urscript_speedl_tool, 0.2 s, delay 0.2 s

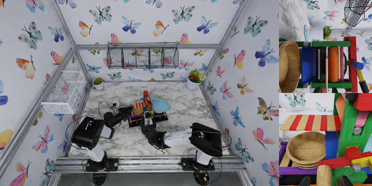R 42 757 393, -19 26 95, 98 -1 20, 38. L -62 730 447, 75 1 67, 0 -100 0, 15. Camera 881, 0 78 63, 100 0 0

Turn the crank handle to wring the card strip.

speedl(in_tool([-0.002, 0.001, 0.000, -0.02, 0.00, -0.01]), a=5) # right
rq_move(238) # right
speedl(in_tool([0.000, 0.000, 0.000, 0.00, 0.00, 0.00]), a=5) # left
rq_move(213) # left
